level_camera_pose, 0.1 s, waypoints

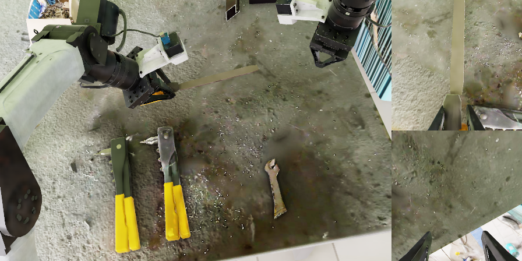R 168 597 472, -15 99 7, 44 0 90, 63. L -142 612 420, 56 81 17, 26 2 -96, 27. Camera 718, -12 88 46, 99 14 0
R542649368485599507544500590063 L465653355556581517526502404027

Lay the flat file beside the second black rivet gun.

R542649368485599508543500590064 L469654352550580533550504414000
